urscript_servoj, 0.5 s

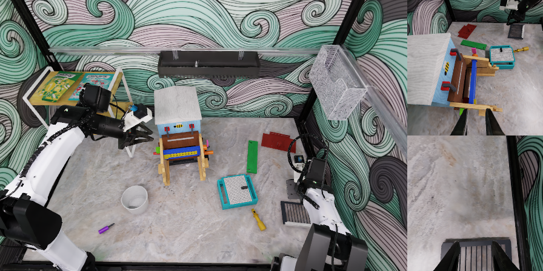R joints -19 75 40 -24 2 -20, 294 -416 92, 49 -21 -85, -6 -98 20, 38. L joints -10 95 101 -63 46 56, 355 114 317, 24 -77 -59, -97 -21 -12, 21. Camera -124 -68 885, 65 1 -76, 1 -100 0
servoj([-0.3400, 1.3112, 0.7068, -0.4200, 0.0329, -0.3505]) # right
rq_move(151) # right
servoj([-0.1666, 1.6644, 1.7597, -1.1048, 0.8053, 0.9853]) # left
rq_move(197) # left

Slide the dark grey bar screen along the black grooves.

servoj([-0.5681, 1.2873, 0.7047, -0.6371, -0.1364, -0.4828]) # right
rq_move(149) # right
rq_move(198) # left
